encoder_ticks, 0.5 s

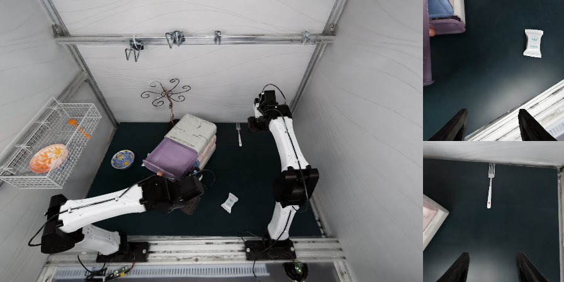R joints 3 107 117 -67 -1 0, 462 -275 275, 53 4 -85, 7 -100 0, 57. L joints -72 81 75 -62 -18 -34, 153 24 203, 38 -23 -90, -54 -84 -2, 55. Camera -123 -55 892, 63 -1 -77, -1 -100 0
2081,3266,3375,1283,2039,2046,57,1231,2973,2898,1341,1847,1656,55

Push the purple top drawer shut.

2081,3266,3375,1283,2039,2046,56,1337,2749,2749,1392,1837,1766,56
